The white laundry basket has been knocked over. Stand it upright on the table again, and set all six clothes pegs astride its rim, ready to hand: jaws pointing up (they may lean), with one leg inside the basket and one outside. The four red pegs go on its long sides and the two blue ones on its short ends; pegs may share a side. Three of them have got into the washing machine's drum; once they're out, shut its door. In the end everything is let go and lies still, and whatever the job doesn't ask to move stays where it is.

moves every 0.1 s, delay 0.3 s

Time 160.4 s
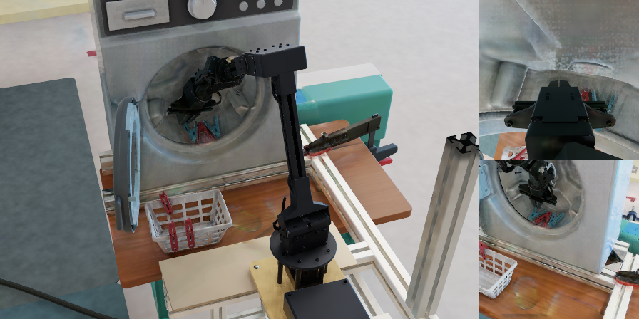C539 R471697518458584533415476454002

R529499483495505492500
R534499480494505490500
R523497487497503494500
R521503488497503494500
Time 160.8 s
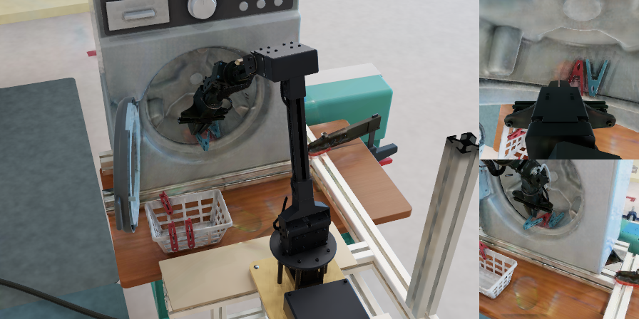C539 R478697510465589530412480458002

R527510485495505492500
R532513483494506491500
R522507489496503494500
R516513496498502496500
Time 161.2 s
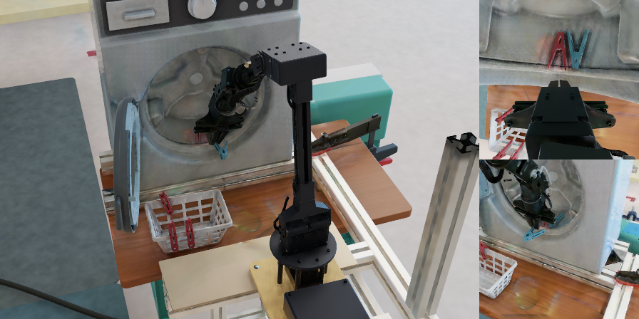C539 R488699503476594526408487464002

R517523498498503495500
R519529496497503494500
R514523496497502495500
R511518499498502497500
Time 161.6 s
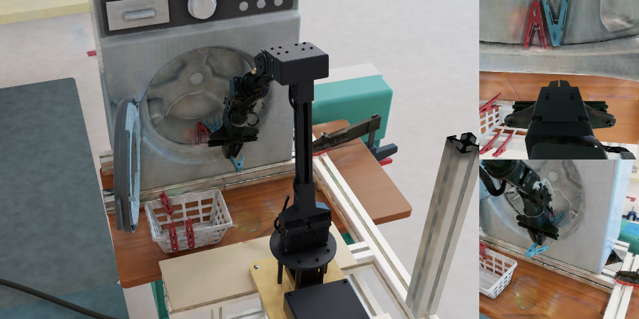C539 R495705500485596521405492469002

R510517501498502497500
R511517500498502497500
R509513500
R508510501500501498500
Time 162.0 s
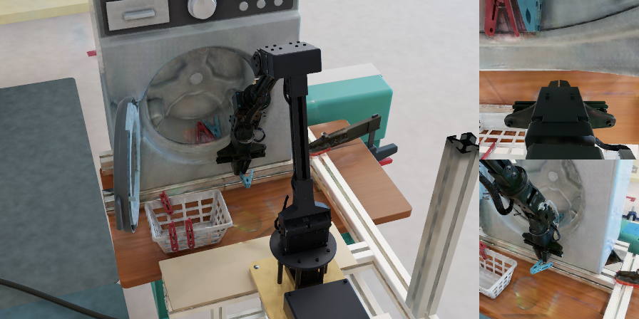C539 R499714498491598518404496472002

R507507501
R506506501
R505505501500501499500
R506506500
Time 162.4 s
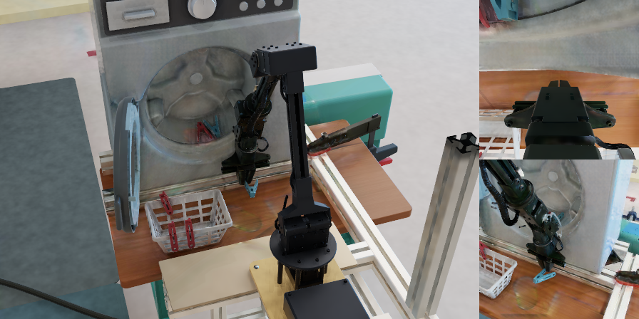C539 R502720498493598517404498473002

R506506501499501498500
R505504502
R504501501
R503498502
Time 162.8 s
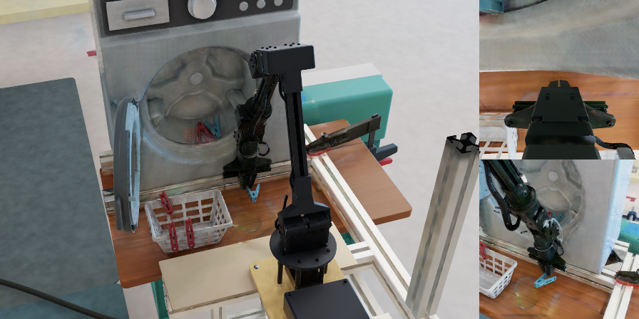C539 R503723498495599516403499474002

R503498503
R503497503
R503497502
R502498502
R502499501
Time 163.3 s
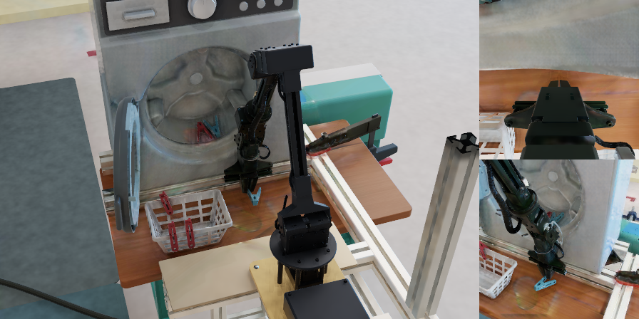C539 R503724497496599514403499474002

hold
hold
hold
hold
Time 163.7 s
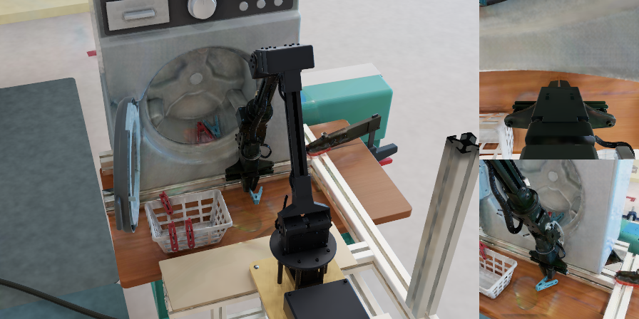C539 R504724498496599515403500475002

R499509499
R498517500
R497516500
R497512499
R497506501501499501514
R498503501501499500511
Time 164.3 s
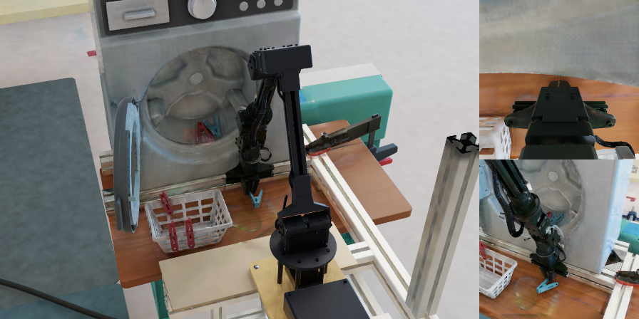C539 R504727498496599514403500475002

R499501500500501500506
R498501500
hold
hold
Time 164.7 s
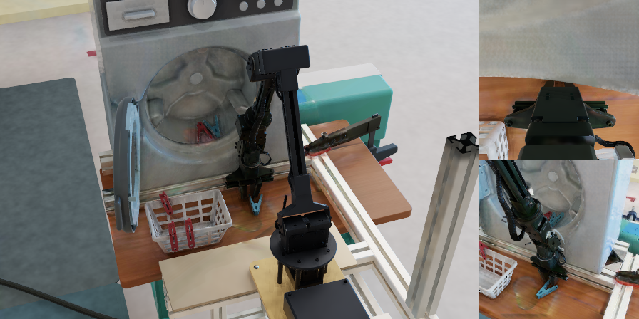C539 R504729498496599515403500475013

R500492498
R501482497
R505483490499505500511
R507488484498508500511
R507493482497508500506
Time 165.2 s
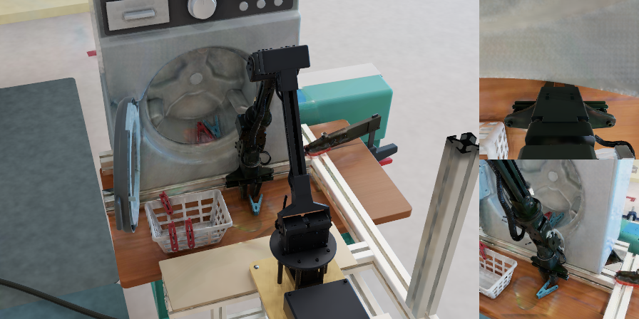C539 R504728498497599515403500475013

R504495490498504499500
R504495492498503499511
R504496491498504500511
R504495491499504500506
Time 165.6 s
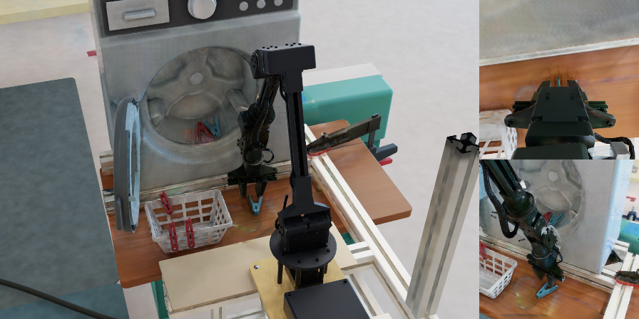C539 R505724494497599514401499484023

R504496491498504500500
R504496492498504499500
R504496493499505499500
R504496492499504500500
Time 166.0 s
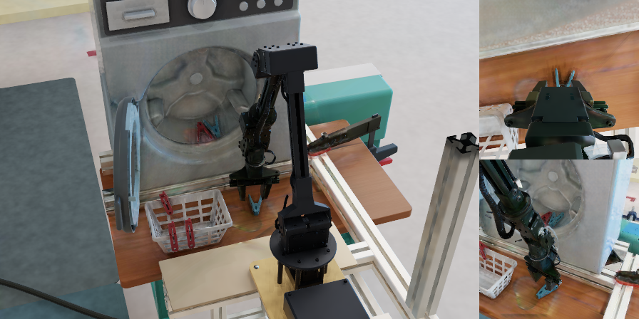C539 R506723491498599512401500488033

R503497494
R502497498
R501498499
R501498499
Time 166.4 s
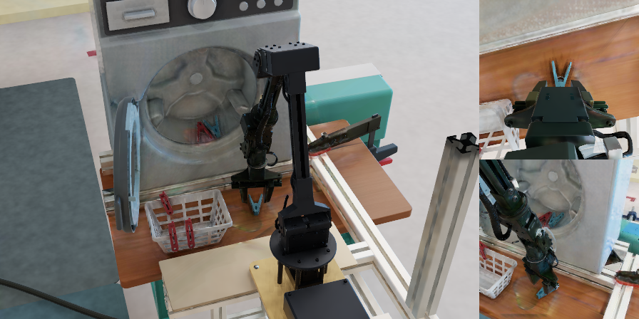C539 R507723488499599510400500493033

R501497500
R501498499
R501499499
hold
hold
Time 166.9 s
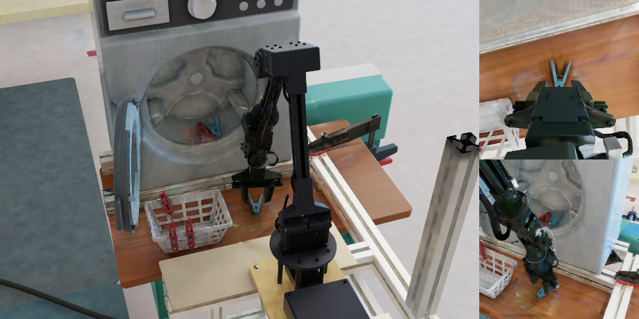C539 R508722488499599510400500493033

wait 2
R499508501500499500500
R497516503500497500500
R497518503
R499517502
R499511503
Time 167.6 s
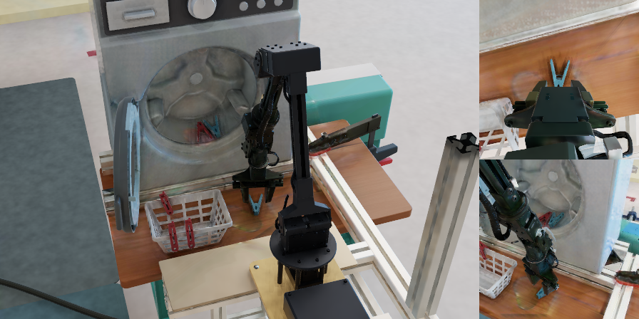C539 R508723487499600509400500494033

R499508503
R499505503501499500494
R499503503501499500494
R499502503501499500488
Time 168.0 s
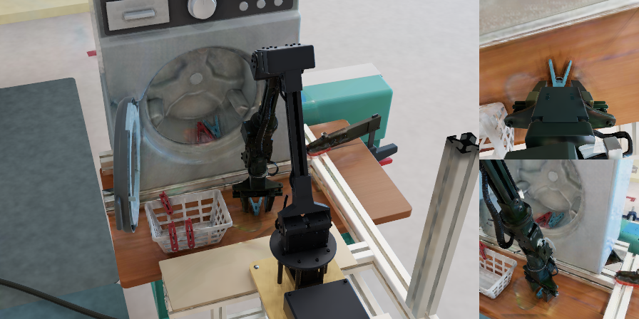C539 R508728487500600508400500494033

R499502503501499500488
R499502503501499500488
R499502502501499500490
R499502501501499500490
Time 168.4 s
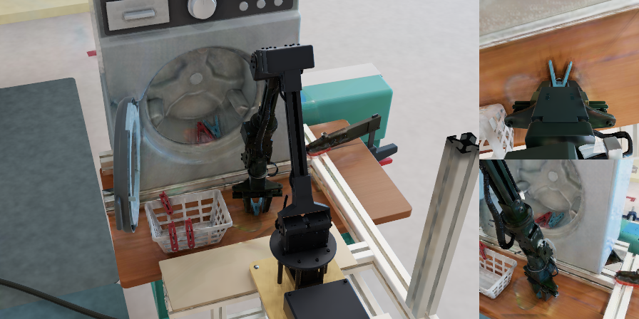C539 R508729487499600508400500494021

R499501501501499500494
R499501501500499500494
R499484498493498498494
R498467496486498496504
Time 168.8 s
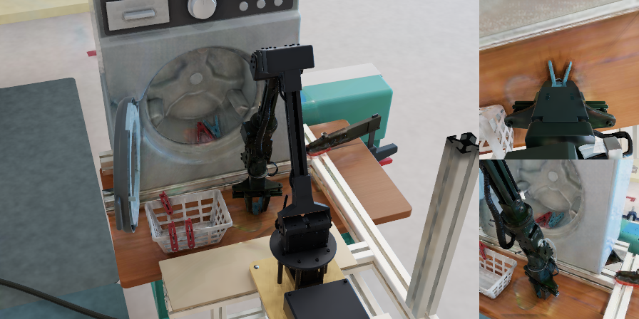C539 R508729488499600508400500493017

R496457498484499497500
R493453499486499498500
R491458495486499497500
R489463492485498497500
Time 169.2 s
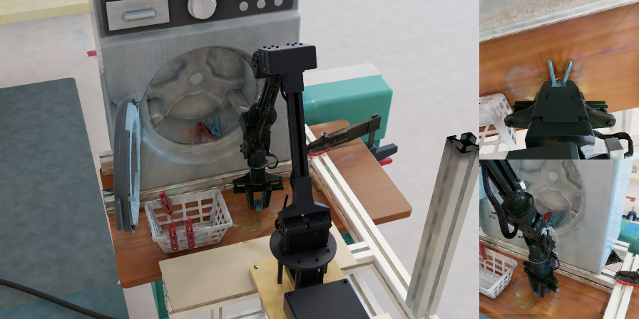C539 R509722486504600493400503492017

R487472489484498497500
R486480488484498498500
R486487486483498497500
R487492486483499497500
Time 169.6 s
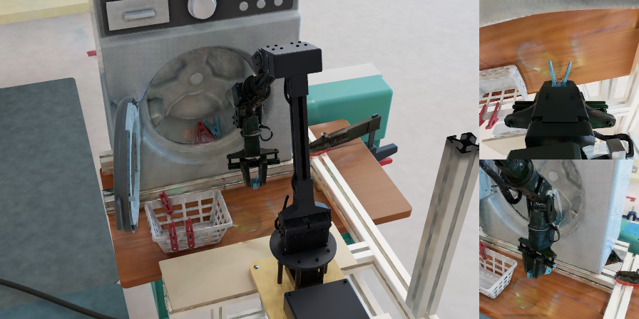C539 R506707483510595470401507489017

R487495484482498497500
R487496484482498496500
R486497484482498496500
R487498484481498496500
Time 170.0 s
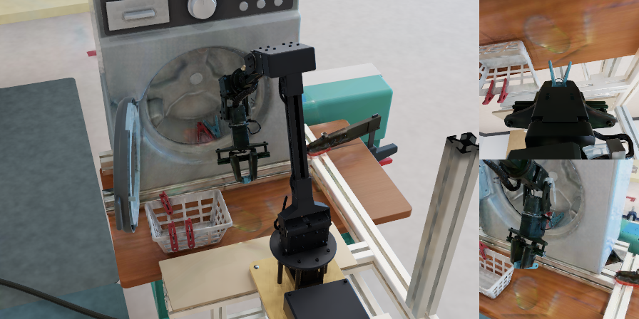C539 R502702478515585449402507484017

R491498490489500498500
R492498491491500498500
R491497490489500498500
R491498489488499497500
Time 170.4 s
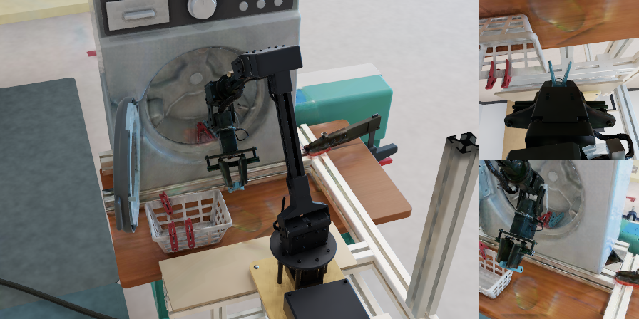C539 R498701473520570431403508479017

R494498493493499498500
R494497494494500499500
R494497493492501498500
R493497492491500498500
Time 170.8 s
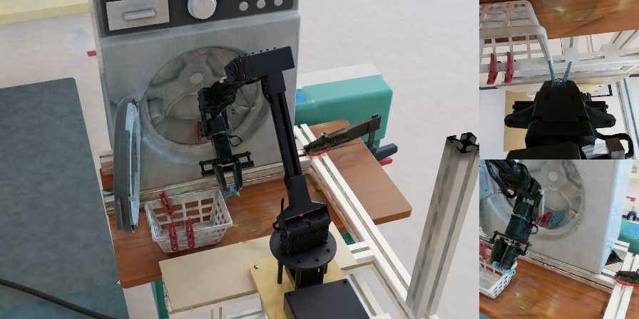C539 R496701470523560424403508477017

R493497491491499498500
R493497493493499498500
R495498495496500499500
R497497497
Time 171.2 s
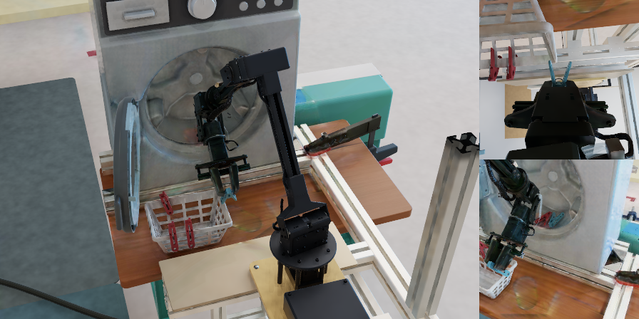C539 R494700468525552418403507476017

R497497498
R498497498
R498497498
R498497498
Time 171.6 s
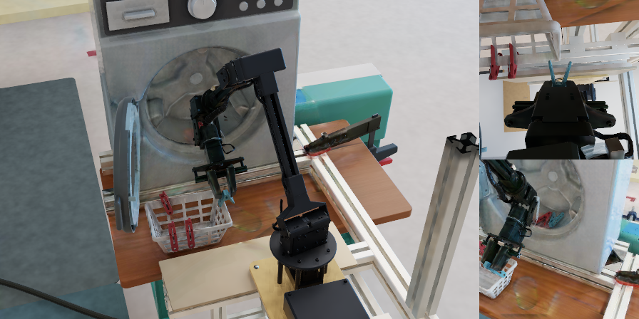C539 R493701467526549417404507474017

R498497498
R499498499
hold
hold
hold
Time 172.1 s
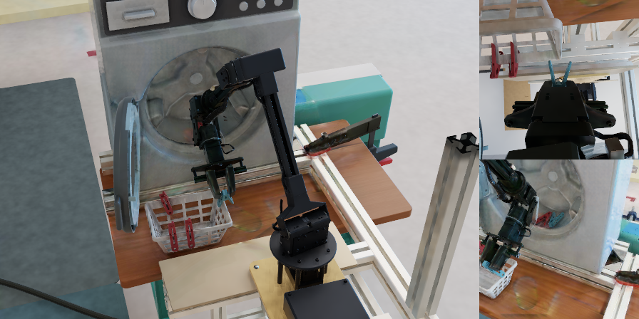C539 R493700467526548416404507475017

R500511500
R501522502
R501524501
R501523502
R501517503
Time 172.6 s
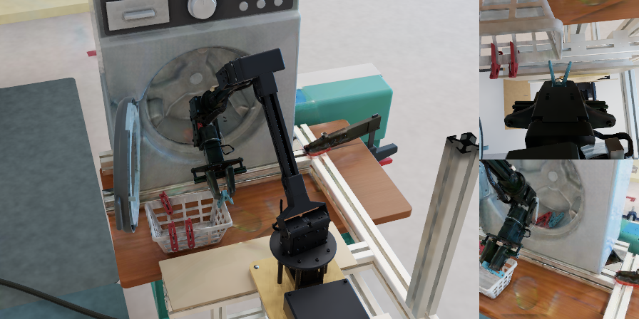C539 R493701466526547415404507475017

R502513503
R502508503501500501514
R501505502501500501514
R501504502502500501510
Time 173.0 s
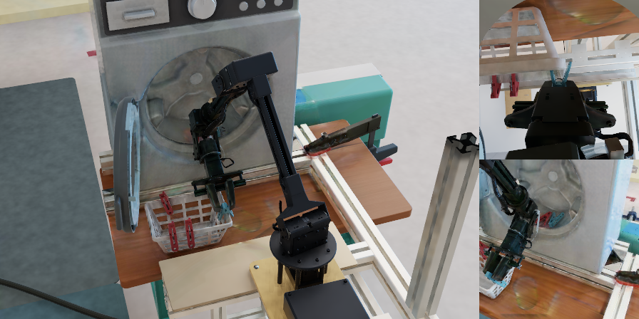C539 R493708466526545415403509475017

R501504502
R501504502
R501503502
R501502501
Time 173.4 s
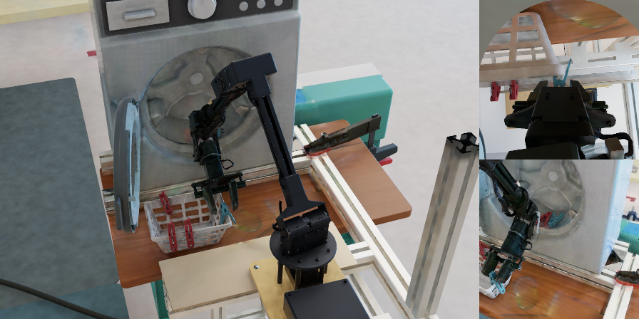C539 R493709466526546415403509475031

R498487511507500502500
R494472522514500505500
R494474524519501506494
R496482521520501506494
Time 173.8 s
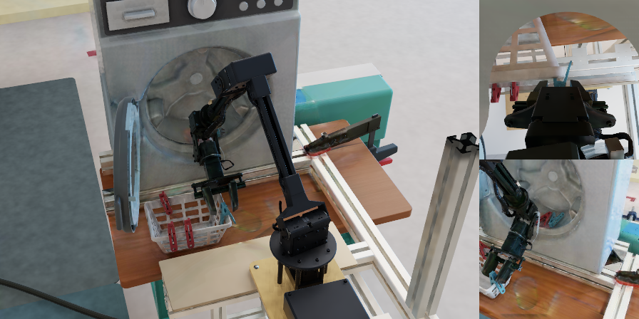C539 R493710467525547415403508476031

R498490518518501506489
R499491518518501506492
R499493518518502505492
R499494517518502505500
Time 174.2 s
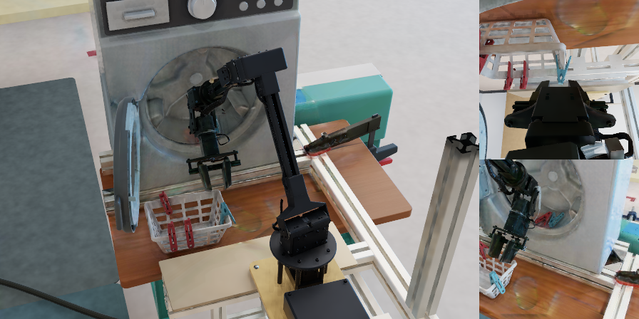C539 R490703475520567429403504477024

R499495517518501505500
R499495518518502505500
R499495519518502505500
R499496518517502505500
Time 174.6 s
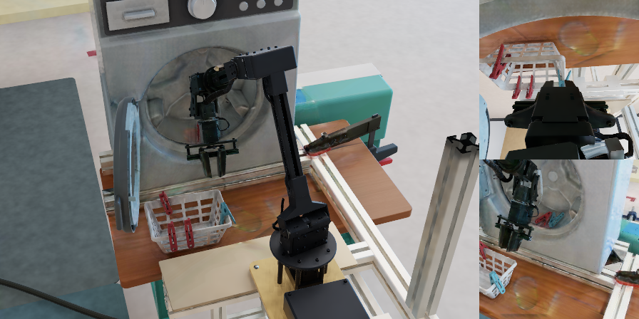C539 R488702482512585448402501479015

R499497518517502505500
R499497519517502504500
R497497520517502504500
R496498521517502505500
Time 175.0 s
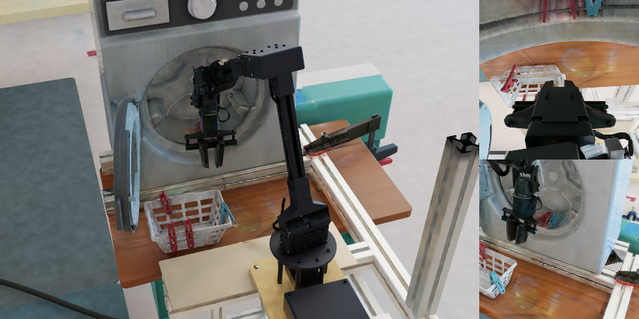C539 R486701489503595470402498481015

R499498513510501503500
R499498510506501501500
R497498512507501501500
R497499512506501501500
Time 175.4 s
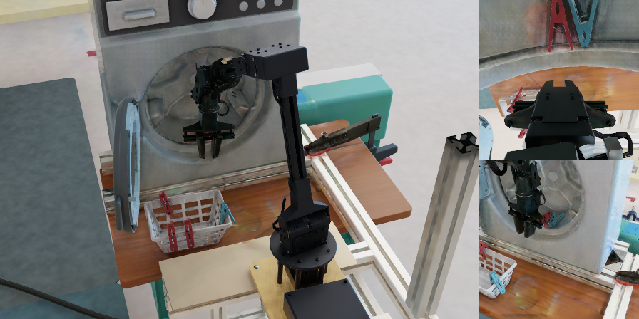C539 R484702497496600492402495482015

R497500510505501501500
R497500509504501501500
R498501508503501501500
R497501508504500501500
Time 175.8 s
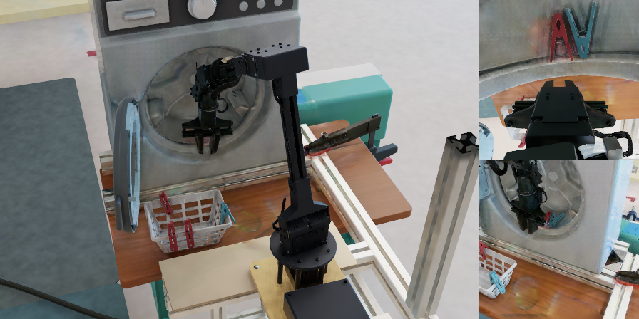C539 R483701501494600500402494483015

R497501507504500500500
R498500506
R499500504
hold
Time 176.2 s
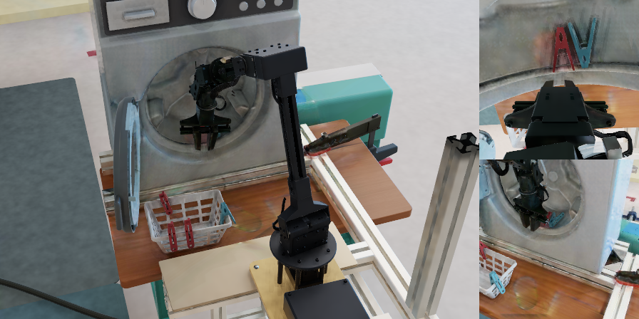C539 R482702504492600505402493483015

hold
hold
hold
hold
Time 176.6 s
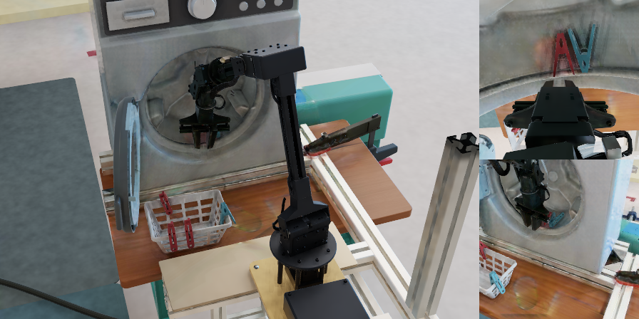C539 R481702505492599506402493483015

hold
R497502503
R494503507
R494504508
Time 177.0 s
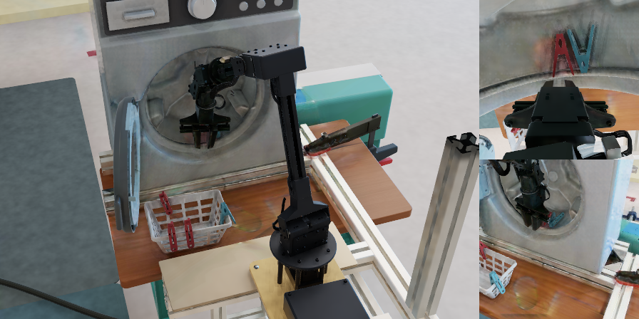C539 R482702505492599507402494484015

R495504507
R496503505
R498502502
R499501500499500500495
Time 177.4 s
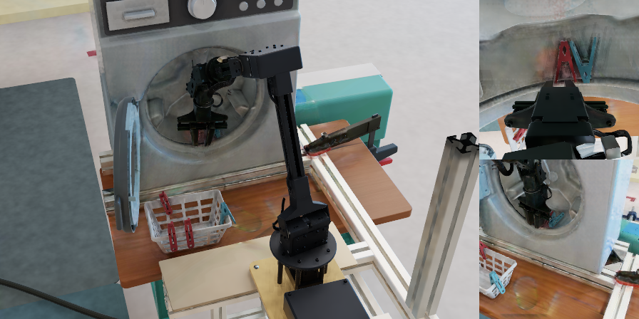C539 R480703509492599508401493484015

R499501499499500500495
R500501498499500500493
R500501498499500500494
R500501498499500500495
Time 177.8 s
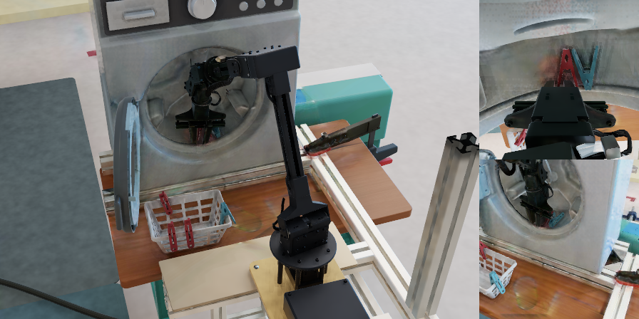C539 R479703511491599509401493484011

R500500498
hold
hold
R500500499500500500504
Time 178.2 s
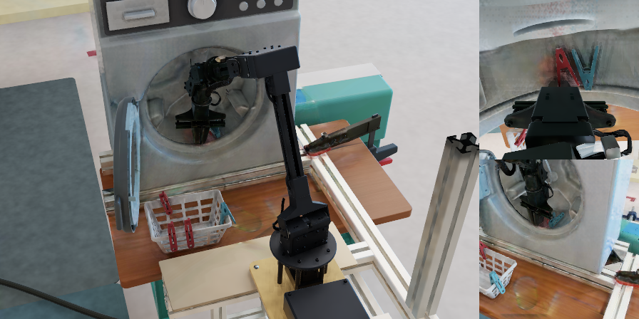C539 R479703511492599509401493484002

R501491499
R502481499
R509484487500497500500
R516488476501495500500
R516492474501495500500
R519496478502491500500
